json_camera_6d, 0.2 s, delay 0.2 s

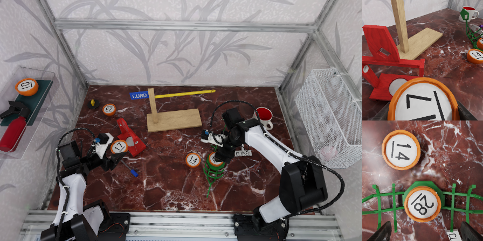R 163 133 928, -29 45 84, 33 -78 53, 83. L -257 115 879, 64 -32 69, 72 55 -41, 68. Camera 945, 1 -57 -82
{"right": {"position": [0.163, 0.133, 0.928], "rotation": [-0.898, -0.431, -0.082, 0.327, -0.782, 0.531], "gripper": 0.083}, "left": {"position": [-0.257, 0.115, 0.879], "rotation": [0.252, -0.767, -0.590, 0.722, 0.555, -0.414], "gripper": 0.068}}

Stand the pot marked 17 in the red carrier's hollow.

{"right": {"position": [0.163, 0.133, 0.928], "rotation": [-0.898, -0.431, -0.082, 0.327, -0.782, 0.531], "gripper": 0.084}, "left": {"position": [-0.286, 0.138, 0.905], "rotation": [0.265, -0.727, -0.634, 0.668, 0.613, -0.423], "gripper": 0.057}}
